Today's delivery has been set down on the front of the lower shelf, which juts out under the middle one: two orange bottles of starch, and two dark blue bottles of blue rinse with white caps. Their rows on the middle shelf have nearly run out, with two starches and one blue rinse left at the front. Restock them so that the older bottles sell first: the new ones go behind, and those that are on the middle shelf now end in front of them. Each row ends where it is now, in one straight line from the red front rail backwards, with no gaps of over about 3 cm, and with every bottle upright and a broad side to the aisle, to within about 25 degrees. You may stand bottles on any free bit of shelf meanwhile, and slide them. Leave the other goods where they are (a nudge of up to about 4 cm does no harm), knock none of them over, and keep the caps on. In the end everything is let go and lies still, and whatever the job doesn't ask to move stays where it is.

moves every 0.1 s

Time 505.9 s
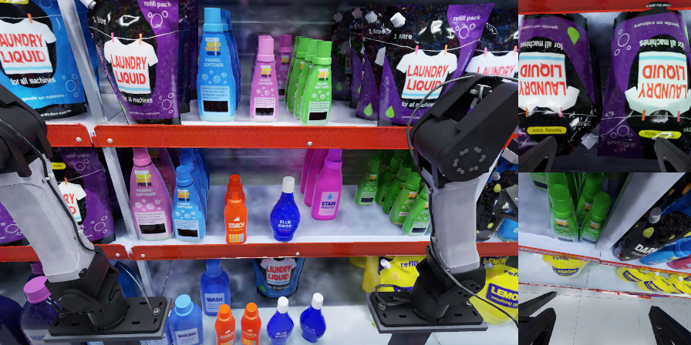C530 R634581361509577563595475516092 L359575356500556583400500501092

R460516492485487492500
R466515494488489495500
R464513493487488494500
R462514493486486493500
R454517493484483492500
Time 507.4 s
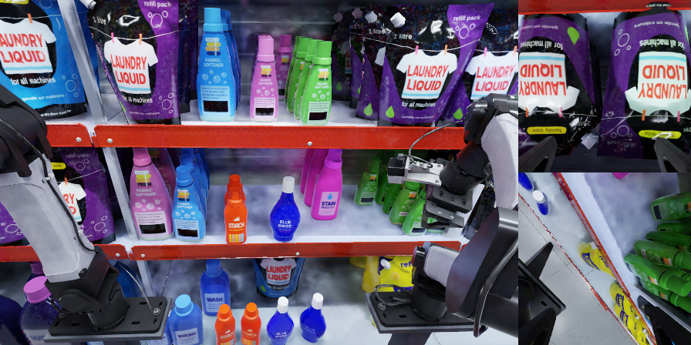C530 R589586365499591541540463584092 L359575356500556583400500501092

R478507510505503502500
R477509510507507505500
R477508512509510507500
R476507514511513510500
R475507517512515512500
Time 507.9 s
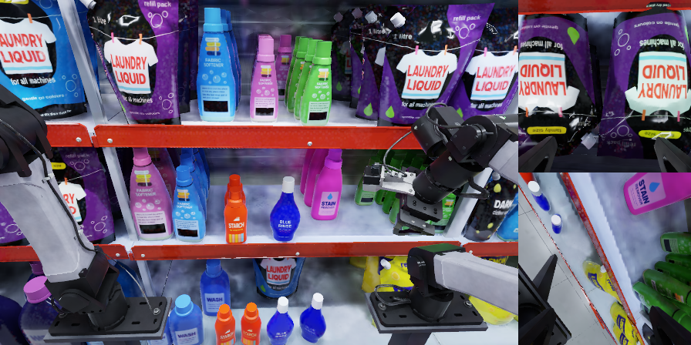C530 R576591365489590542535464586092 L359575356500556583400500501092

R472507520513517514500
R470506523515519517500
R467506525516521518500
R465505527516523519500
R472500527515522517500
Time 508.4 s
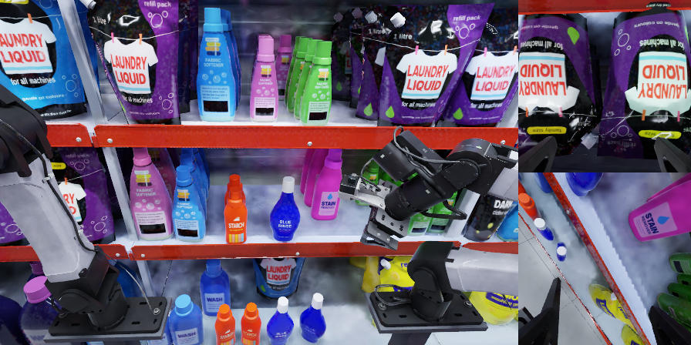C530 R562599367479585549543463582092 L359575356500556583400500501092

R469497528516524519500
R465496528518524522500
R469494524516519519500
R468490524517521522500
R464486525519523525500
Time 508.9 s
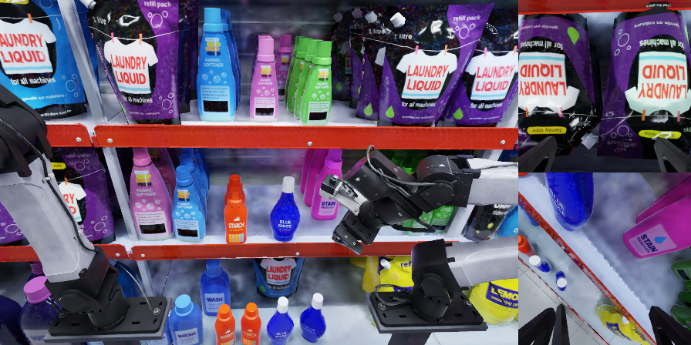C530 R549603371476574562562462569092 L359575356500556583400500501092

R458487522521522527500
R459486521521522529500
R462479522522523532500
R463474520522523534500
R464471518522523535500
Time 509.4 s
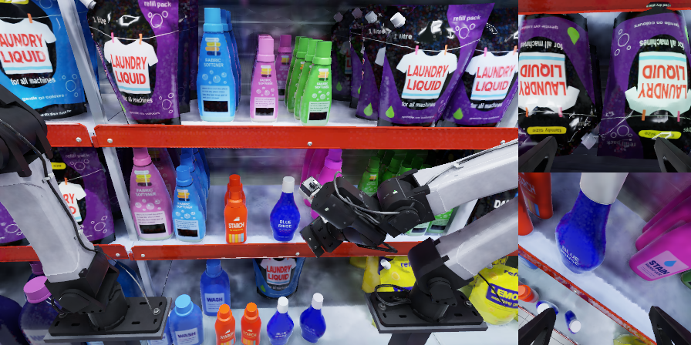C530 R534605374474557578579466551092 L359575356500556583400500501092

R467470515521522534500
R478471513517518529500
R481468512516516529486
R482467510515515527486
R483471508514514524493
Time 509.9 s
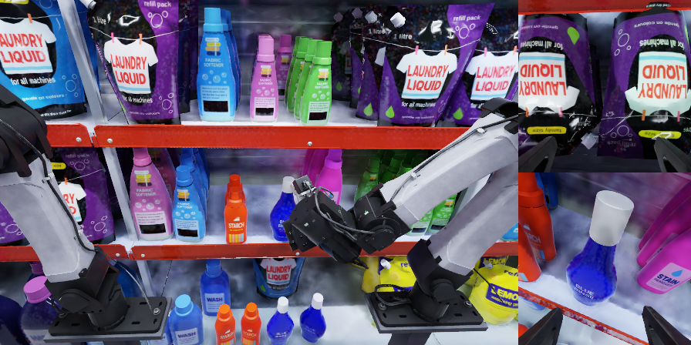C530 R525604376476539589591477535079 L359575356500556583400500501092

R485473506512512521500
R486471506511512521500
R487472505510511521500
R488475504510511519500
R489477503510511518500
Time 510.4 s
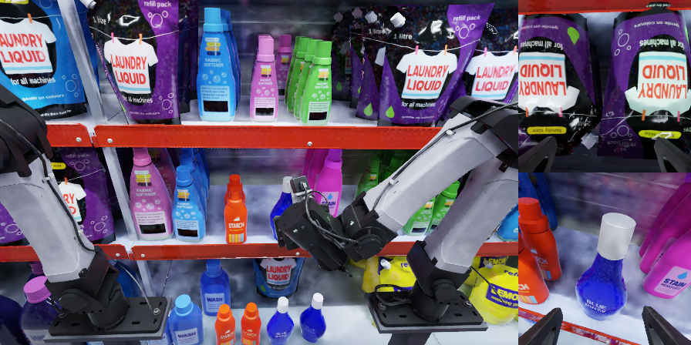C530 R520601377478529593595486527079 L359575356500556583400500501092

R489478503510511518500
R492478503509509517500
R496479503507508514500
R499480502506507512500
R500483502505506509500
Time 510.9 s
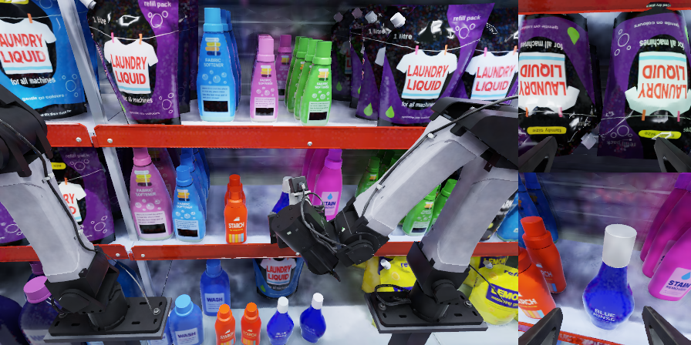C530 R518600377480523595597493522079 L359575356500556583400500501092

R500484501504505508500
R500486502504505508500
R500486501504505507500
R500486501504505507500
R500487501504505507500
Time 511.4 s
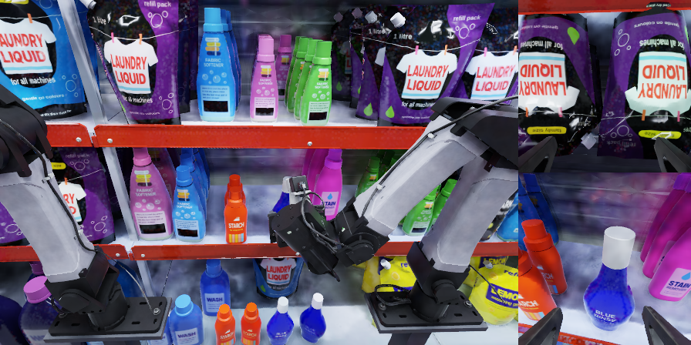C530 R518599377480522595597494522079 L359575356500556583400500501092

R500487501504505507500
R500487501504505507500
R500487501503505507500
R500487502503505507500
R500488502503504505500
R502491501503504504500
R502491501503503503500
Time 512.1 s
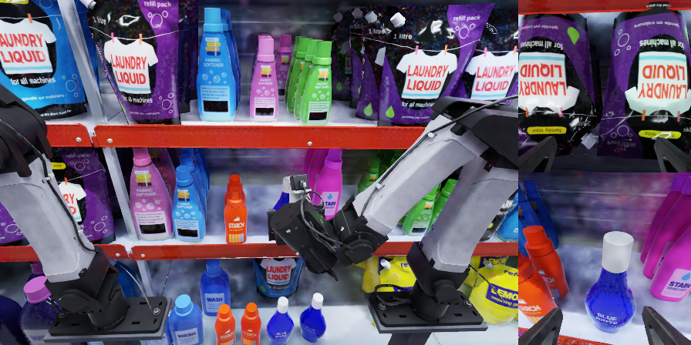C530 R518598377481521596598497520079 L359575356500556583400500501092

R502492501503503503500
R501492501503503503500
R502492501502503503500
R502493501502503502500
R502493501502503502500
R502493501502503502500
R502493501502503502500
R502493501502503502500
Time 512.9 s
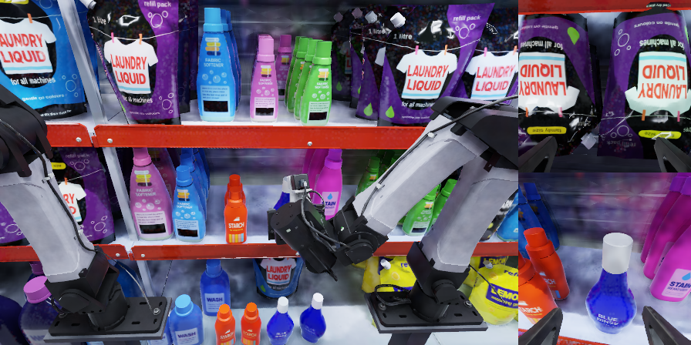C530 R517598377481520596598498520079 L359575356500556583400500501092

R502493501502503502500
R502494501502503501500
R502496500
R501498500
hold
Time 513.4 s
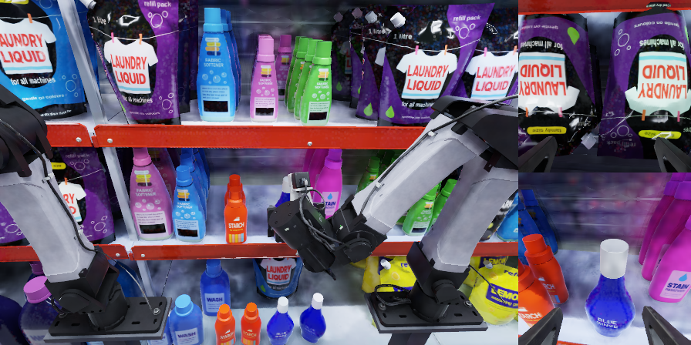C530 R518596377483519597598500517079 L359575356500556583400500501092

hold
hold
R503501514502506499500
R505503528503513498500
R505503536504517499500
R504501538504518500500
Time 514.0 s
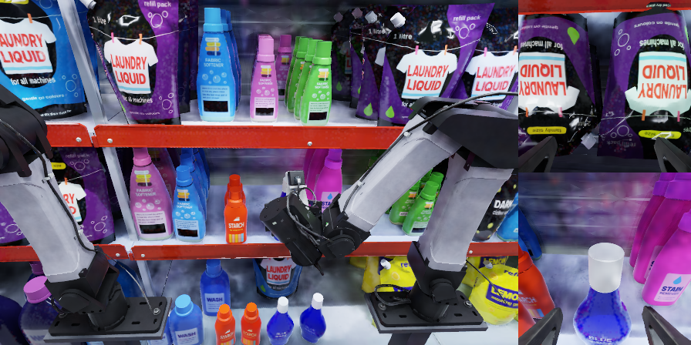C530 R518598383493517598600497507079 L359575356500556583400500501092

R503498530504514501500
R503498524504512501500
R503498515503507501500
R502499508502504500500
R502498505
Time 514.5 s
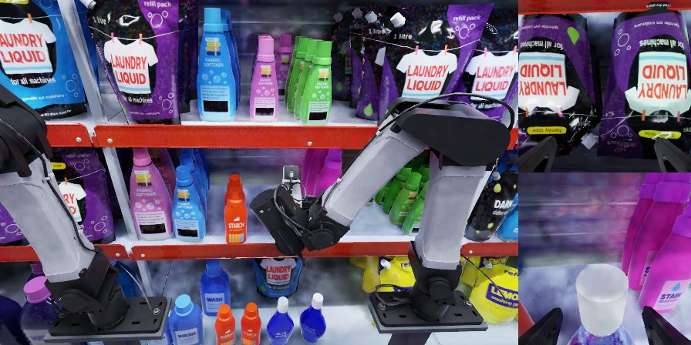C530 R519598391506514599600499494079 L359575356500556583400500501092

R502499504
R502500504501501499460
R502500504501501499460
R502501503500501499460
R503501503500501499460
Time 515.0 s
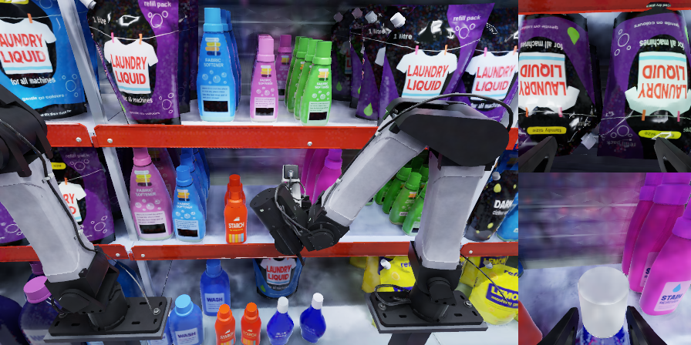C530 R518598391506513599600499494048 L359575356500556583400500501092

R503501503500501499460
R503501503500501499460
R513494508501502499490
R523487513503502500490
R537485514504504500490
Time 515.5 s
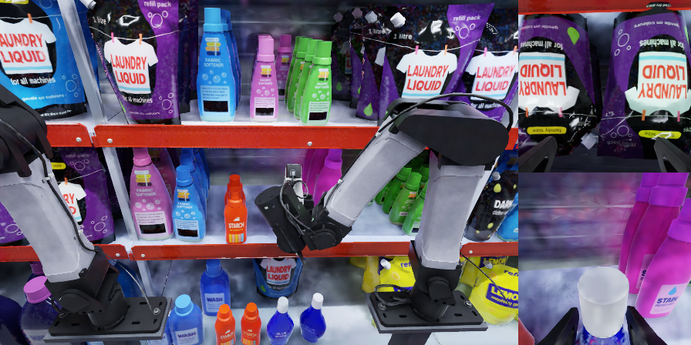C530 R522598393509512599600497491048 L359575356500556583400500501092

R545483512505505501490
R545483507504504502490
R545485505504503504490
R542488504503502506490
R539492504502502506490
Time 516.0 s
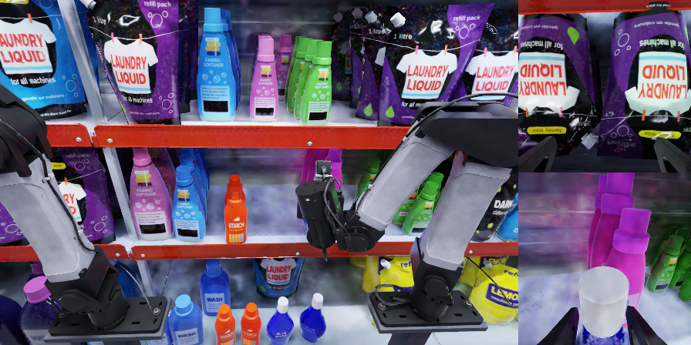C530 R541596396518509598598495482047 L359575356500556583400500501092

R523493504502499505490
R509493503502498505490
R500494502502496504490
R499494501501496504490
R500495501501497503490
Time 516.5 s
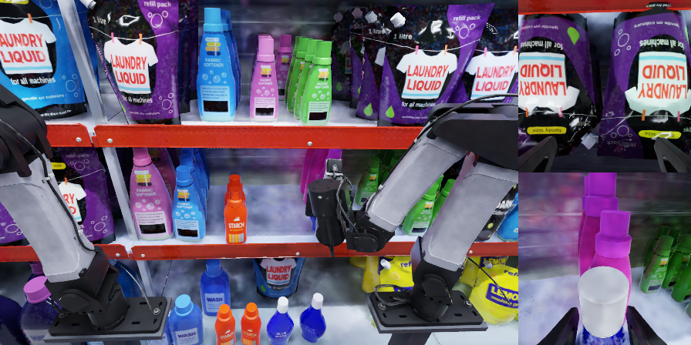C530 R545595396519509598598497481047 L359575356500556583400500501092

R500496501501497503490
R500496501501497503490
R500496501501497503490
R500496501501497503490
R500496501501497503490
R500496501501497503490
R501496501501498503490
R501496501501499503490
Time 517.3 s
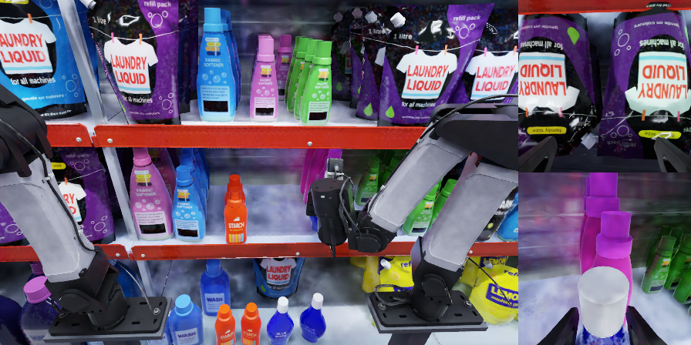C530 R545595396517509598599498483047 L359575356500556583400500501092

R500497500
hold
hold
hold
hold
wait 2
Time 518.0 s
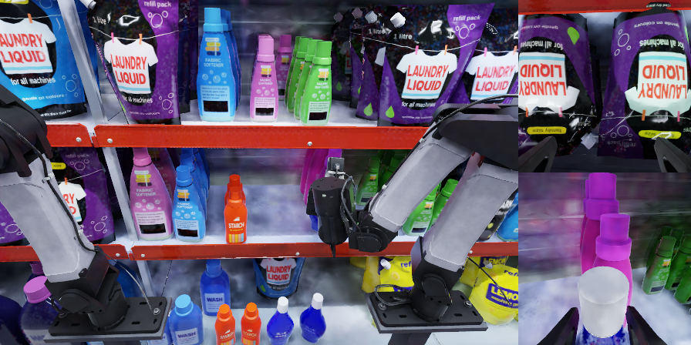C530 R545594396517509598599499483047 L359575356500556583400500501092

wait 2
R509507502498499499490
R519515503495499497490
R522517503494500498490
R517516502494500498490
R507513501495499499490
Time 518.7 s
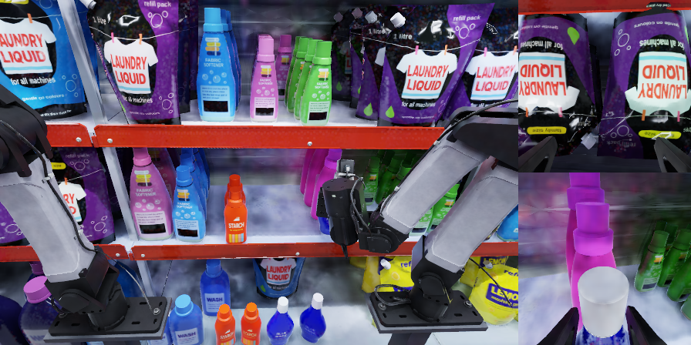C530 R552597397517512598598498483047 L359575356500556583400500501092

R503511500496499498490
R501508500497499498490
R501506500
R502506500498500499532
R502505500498500499532
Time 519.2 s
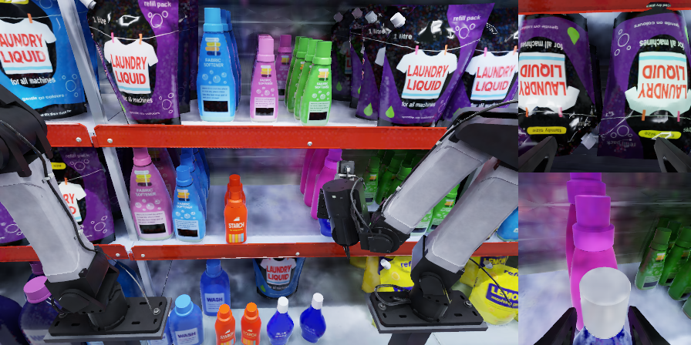C530 R552598397516514598599498484064 L359575356500556583400500501092

R502506500498500499527
R502507500497500498500
R502508500497500497500
R502508499497500497500
R502510499497500496500
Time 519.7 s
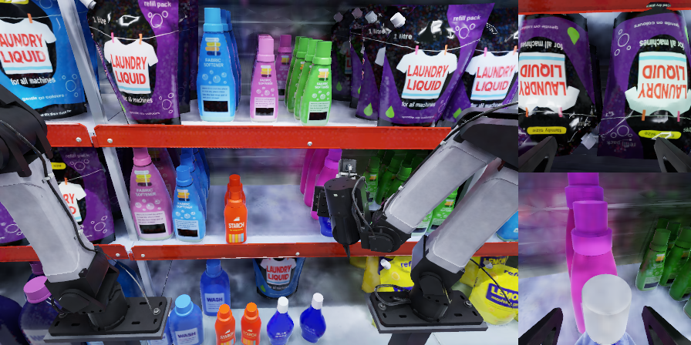C530 R552597398516513598599500484078 L359575356500556583400500501092

R495503486499499495500
R489496473501498493500
R478492466502494494500
R474491468502493494500
R463496476501490494500
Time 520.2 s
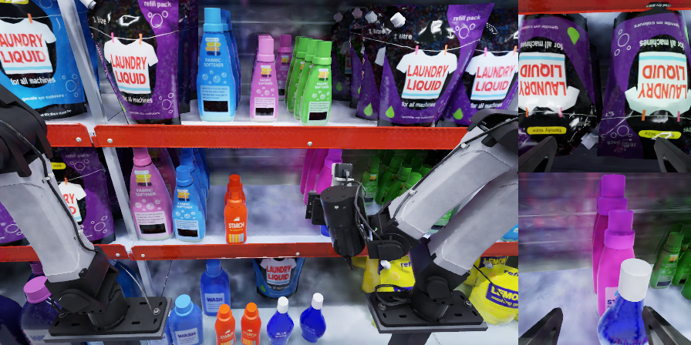C530 R544594388505510599600501495078 L359575356500556583400500501092

R454501480500488494500
R446504483499486493500
R440504483499485494500
R436502483499484496500
R432504483498483496500
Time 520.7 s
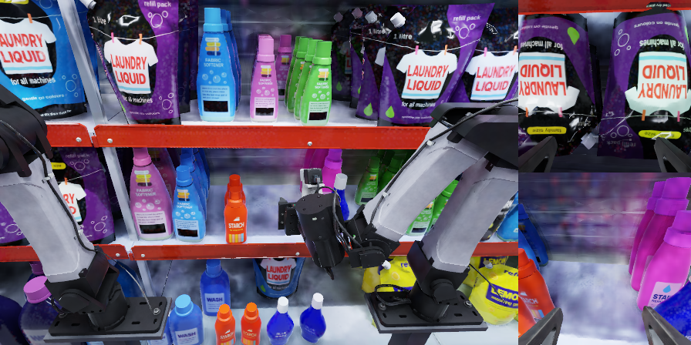C530 R521593380484511598599500516078 L359575356500556583400500501092

R432506483498482496500
R431507483498481496500
R435509483499482496500
R438509484499483496500
R446509486500485496500
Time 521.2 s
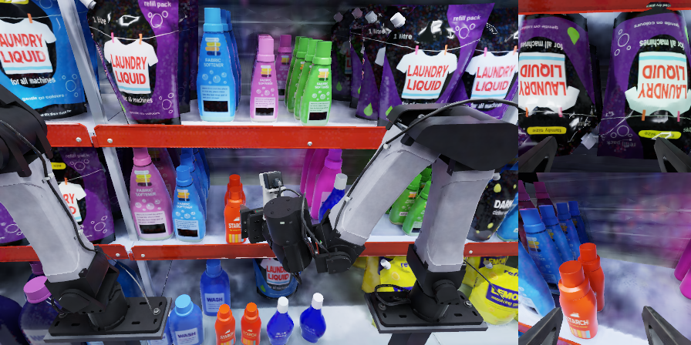C530 R500594376466512593594501534078 L359575356500556583400500501092

R453509487500486496500
R468509490500490496500
R479509492500493495500
R486509494500495495500
R489509495500496495500
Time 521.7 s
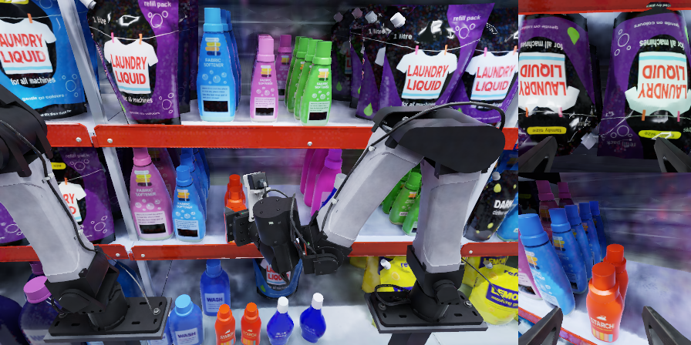C530 R491594374457512590590502543078 L359575356500556583400500501092

R490509495500497495500
R490509495501497495500
R491509495501498495500
R491509495500498495500
R491510496500498495500
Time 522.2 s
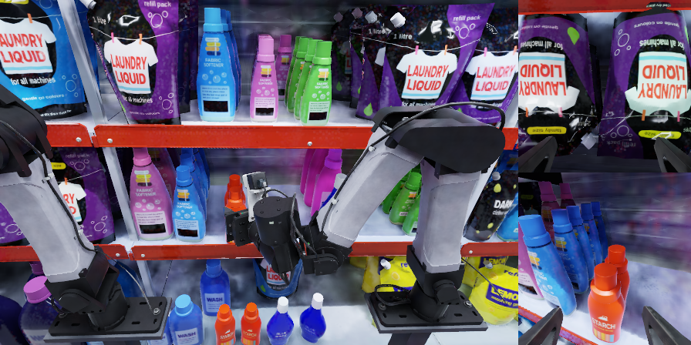C530 R491594374457512589590502543078 L359575356500556583400500501092

R491511496500498495500
R491511496500498495500
R491511496500498495500
R491511496500498495500
R491511496500498495500
R493509497500498495500
R496506497500499496500
R499504499500499497500
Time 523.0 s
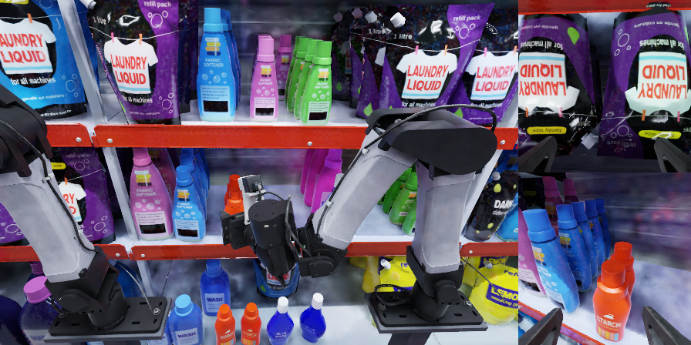C530 R489595373456512589590501544078 L359575356500556583400500501092

R500505499500499497500
R500505500500500497500
R500505500500500497500
R500505500500500497500
R500505500500500497500
R500505500500500497500
R500505500500500497500
R501504500500500497500
R500502500
hold
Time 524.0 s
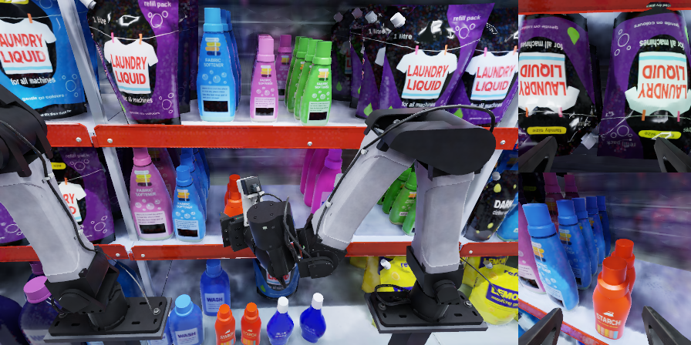C530 R489596373456514589589499545078 L359575356500556583400500501092

hold
hold
hold
R499501516500504500500
R498502533500509501500
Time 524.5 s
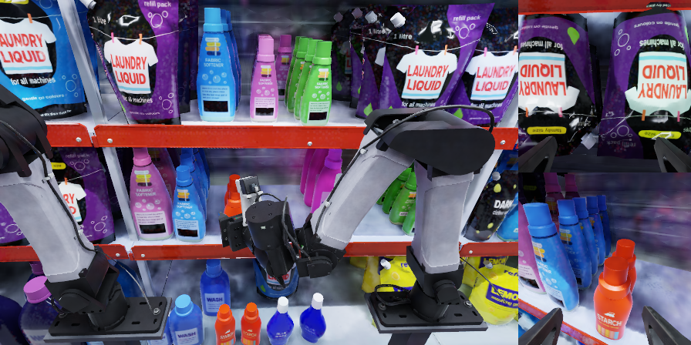C530 R488596374457514589590499544078 L359575356500556583400500501092

R496505542500511500500
R496507545500512499500
R496507535500509499500
R496507526500506498500
R499505516500504498500
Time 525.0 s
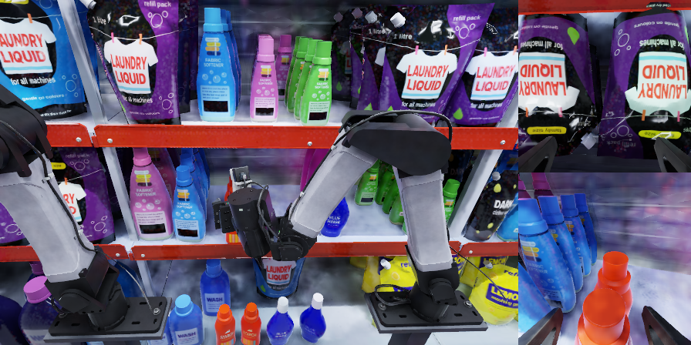C530 R485598388469514594595499532078 L359575356500556583400500501092

R501503509
R502502505
R503502504
R503502505500501499460
R503502505500501499460
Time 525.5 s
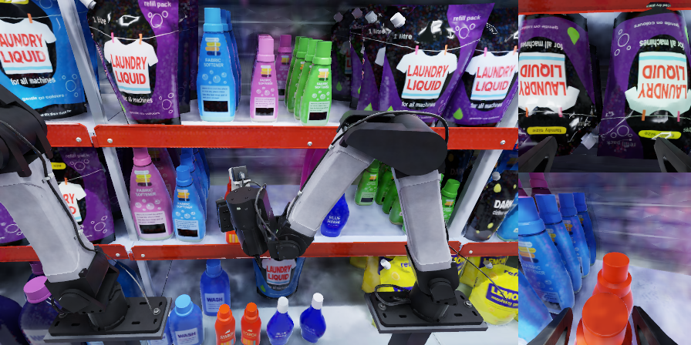C530 R485598389469514594595498531059 L359575356500556583400500501092

R503502504500501499460
R503502504500501500460
R503502504500501500460
R503502504500501500460
R514497504505504498490
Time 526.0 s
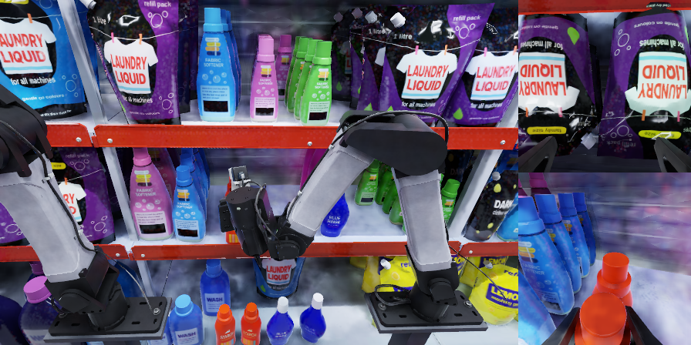C530 R485598389470514594595498531043 L359575356500556583400500501092

R526492503509508497490
R541484507510510499490
R552476511510513503490
R553476519508512505490
R553476525506511507490
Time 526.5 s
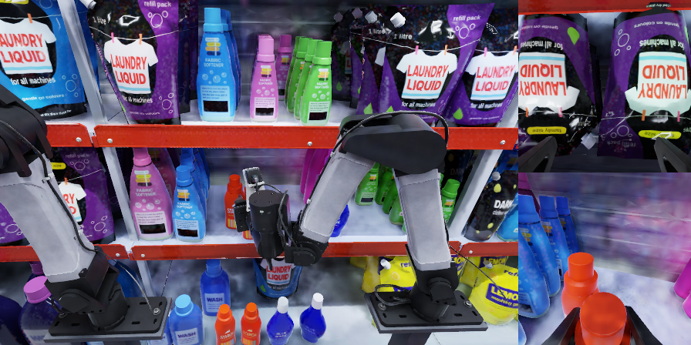C530 R494598391475507596596491526043 L359575356500556583400500501092

R548476531505510510490
R543476533505509512490
R535479535503506512490
R531483535502504510490
R525484532501502510490
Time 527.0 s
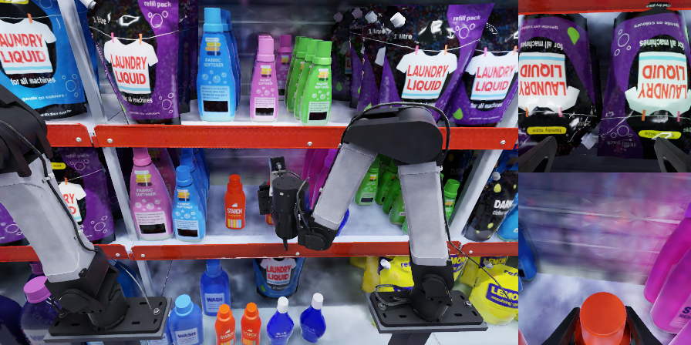C530 R511598405489506599599491512043 L359575356500556583400500501092

R520486529501501510490
R511486516501499509490
R505485506501498509490
R501484500502497509490
R501484499502498509490
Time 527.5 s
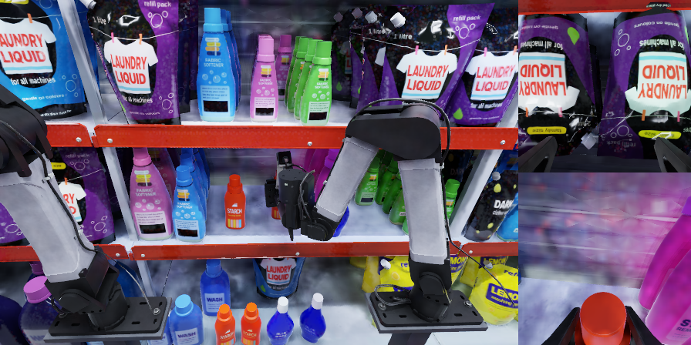C530 R515598413491508599599492510042 L359575356500556583400500501092

R502484498503499509490
R502484498503499509490
R502483498503499508490
R503483498503499509490
R503483498503499509490
R503483498503499508490
R503483498503499508490
R503483498503499509490
R503483498503500509490
R503483498503500508490
R503483498503500508490
R504484499503500508490
R504483499503500509490
R503483499503500509490
R503483498503500508490
R503483498503500508490
R503484498503500508490
R504483499503500509490
R504483499503500509490
R504484499503500508490
R503483498503500508490
R505481507502500511490
R508478516500500514490
R509479520499500515490
R508480520499500515490
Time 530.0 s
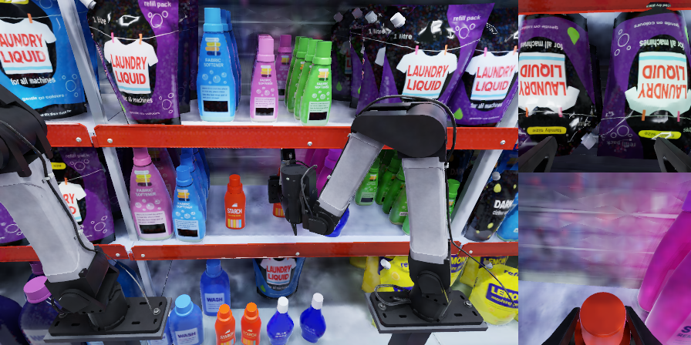C530 R518599417491511599599495510042 L359575356500556583400500501092

R502480512501499514490
R499478506503498512490
R498478503503498511490
R499478502504499510490
R499478502504500510537
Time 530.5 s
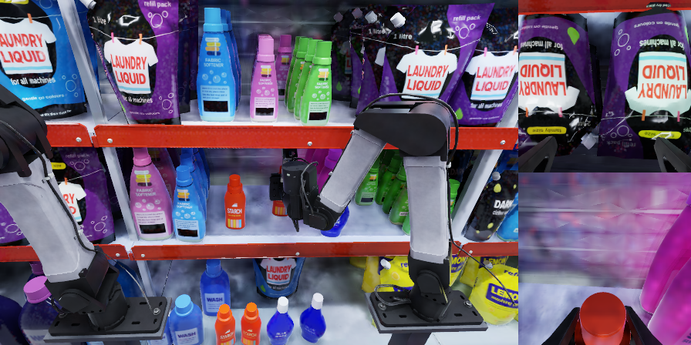C530 R518599419489513599599498511042 L359575356500556583400500501092

R500478502504500510537
R500478502504500510531
R501479501504500510500
R501479501504500509500
R501479501504500509500
R501479501504500509500
R504482484503500508500
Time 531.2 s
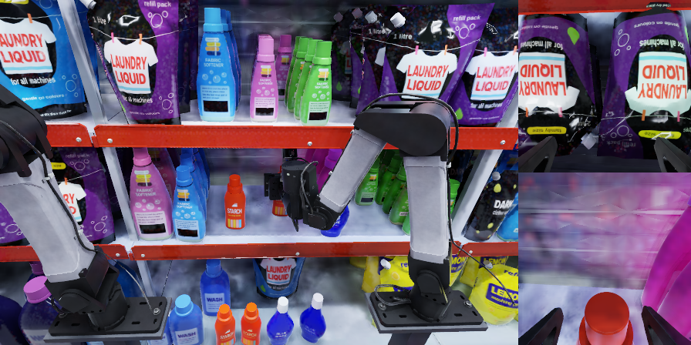C530 R518598419489512599599500511078 L359575356500556583400500501092

R506485466502500507500
R500489454501498506500
R493495451500498504500
R481498459499498502500
R473500464498499501500
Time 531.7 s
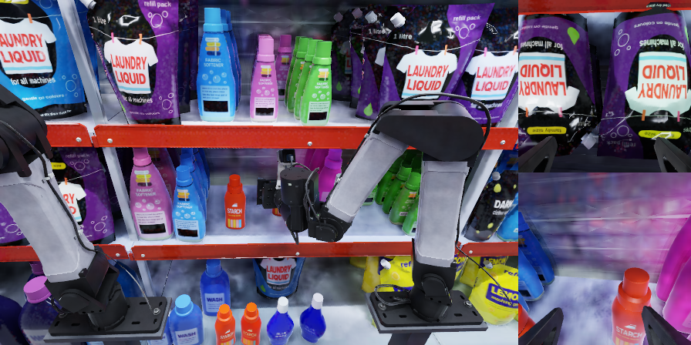C530 R510594403478510597598504521078 L359575356500556583400500501092

R468501469498499500500
R464499473499499500500
R465507477499499497500
R466513478498498494500
R469514481498498494500
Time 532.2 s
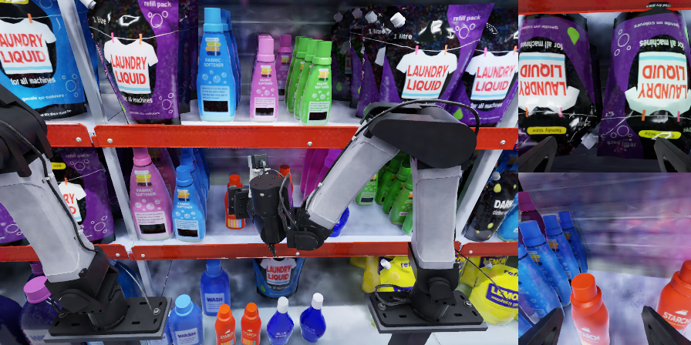C530 R492592391469510595595505530078 L359575356500556583400500501092

R473513483498499494500
R486512490499501495500
R497512496499502496500
R504511500499503497500
R505510501499504497500
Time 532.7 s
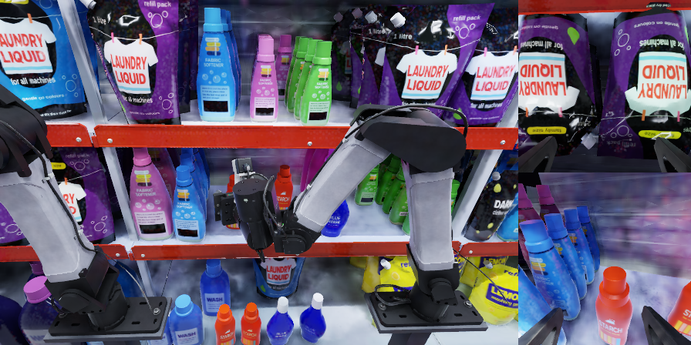C530 R485593388466511593594503534078 L359575356500556583400500501092

R505509501499504497500
R505509501500504498500
R505508501500504498500
R504507501500503499500
R504506501500503499500
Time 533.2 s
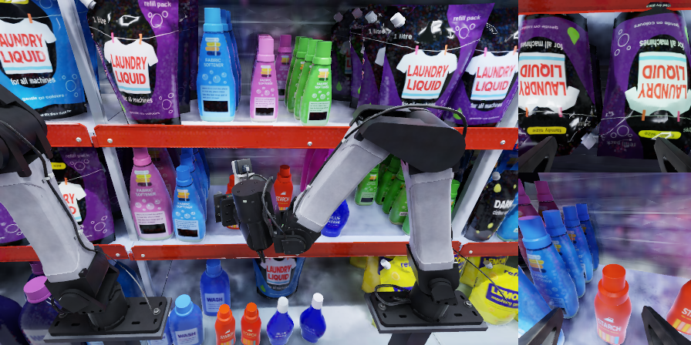C530 R485593388467512593594502533078 L359575356500556583400500501092

R504506501500503499500
R504506501500503499500
R504506501500503499500
R504506501500503499500
R504505500500503499500
R503503500
R502501500
hold
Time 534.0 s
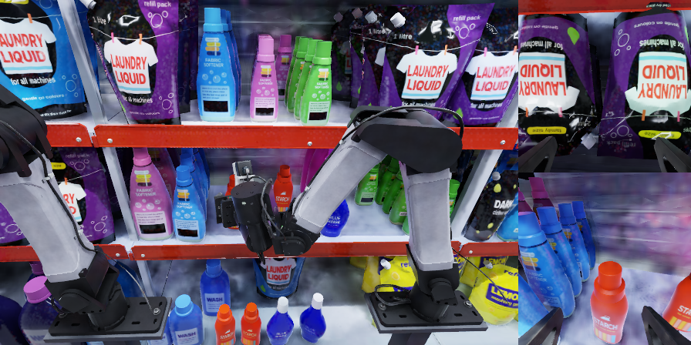C530 R486595388469513594595501531078 L359575356500556583400500501092

hold
hold
hold
hold
hold
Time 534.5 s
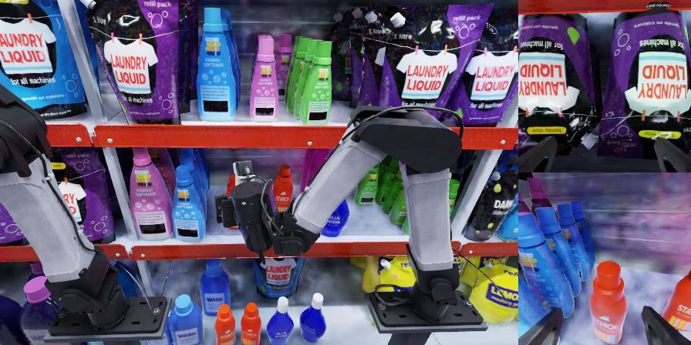C530 R486595388470512594595501531078 L359575356500556583400500501092

hold
R499504515500504499500
R499507531500508499500
R498508540500510499500
R500508544500511498500
R500506535500509498500
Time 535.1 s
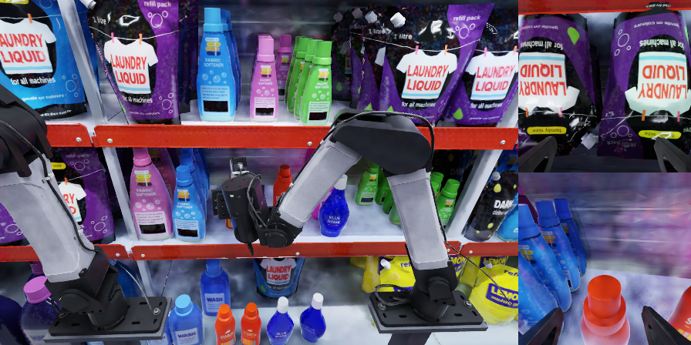C530 R485597398478512597597501522078 L359575356500556583400500501092

R499505527500506498500
R501504517499504497500
R503502510499503497500
R503501506
R503501505
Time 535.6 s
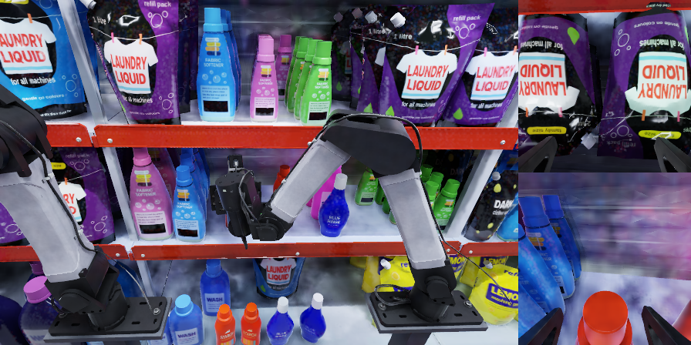C530 R483598403483513598598500518078 L359575356500556583400500501092

R503501505500501499460
R503500505500501500460
R503500505500501500460
R502500504500500500460
R502500504500500500460
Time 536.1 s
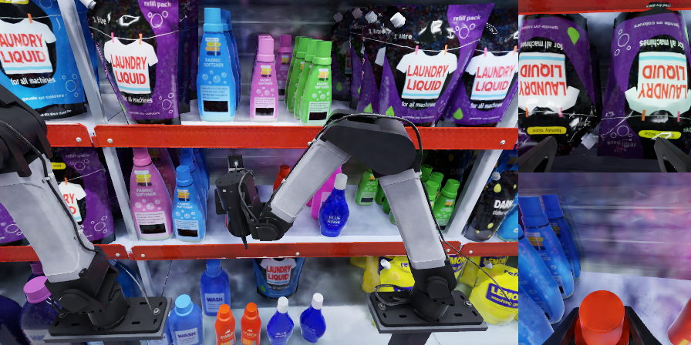C530 R484598403483513598599500517042 L359575356500556583400500501092

R502500504500500499460
R503500505
R515486503505501502490
R528473502510502505490
R542471501512501506490
R550469502512501505490
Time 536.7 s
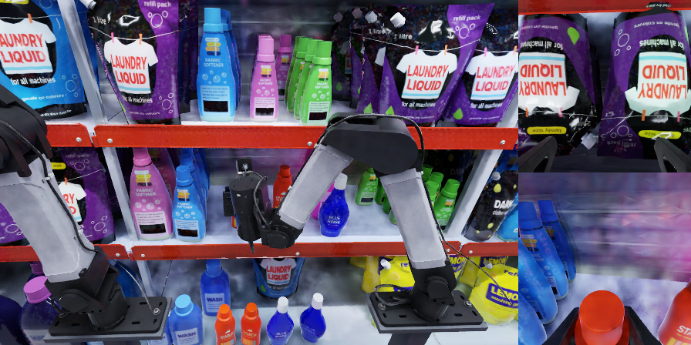C530 R491598402483508598599500517042 L359575356500556583400500501092

R554471503509501504490
R553473503507501505490
R547478502504499504490
R541483502502498504490
R524482502502497505490
